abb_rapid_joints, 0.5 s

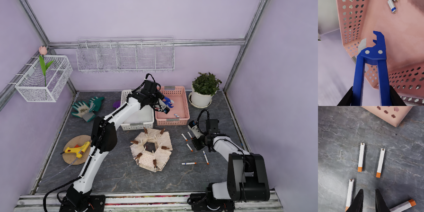R joints -2 80 37 -20 -18 -31, 300 -261 35, 44 30 -85, 55 -84 -1, 20. L joints -34 144 135 -32 4 110, 548 -77 129, 58 -48 -65, -31 61 -73, 48. Camera -136 -53 874, 64 -1 -77, -2 -100 0
T_ROB_R: MoveAbsJ [-1.7,79.7,36.8,-20.4,-18.2,-31.1], vmax, fine, tool0;
T_ROB_R: g_MoveTo 19.7;
T_ROB_L: MoveAbsJ [-34.4,143.9,135.5,-32.2,4.3,110.1], vmax, fine, tool0;
T_ROB_L: g_MoveTo 47.5;

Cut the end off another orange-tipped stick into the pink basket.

T_ROB_R: MoveAbsJ [-9.4,77.3,38.2,-38.6,-31.9,-67.2], vmax, fine, tool0;
T_ROB_R: g_MoveTo 24.6;
T_ROB_L: g_MoveTo 46.3;
